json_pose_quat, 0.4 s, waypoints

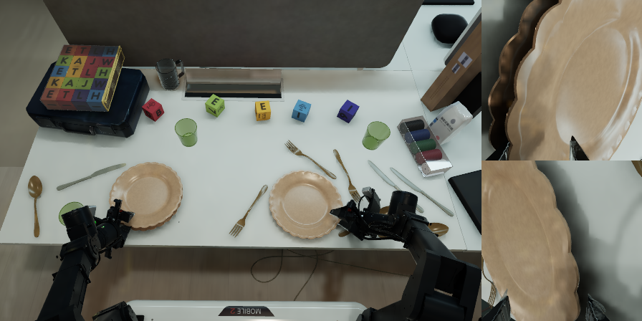R 310 -267 36, 36 65 -67, -32 -59 -74, 50. L 280 345 43, 60 -21 -77, 73 -25 64, 36. Camera -2 4 958, 47 2 -88, 3 -100 -1
{"right": {"position": [0.310, -0.267, 0.036], "rotation": [0.394, -0.885, 0.228, -0.101], "gripper": 0.050}, "left": {"position": [0.280, 0.345, 0.043], "rotation": [0.277, 0.767, 0.545, 0.194], "gripper": 0.036}}

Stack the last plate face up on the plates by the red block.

{"right": {"position": [0.321, -0.251, 0.030], "rotation": [0.389, -0.885, 0.232, -0.104]}, "left": {"position": [0.257, 0.355, 0.058], "rotation": [0.236, 0.780, 0.553, 0.175]}}
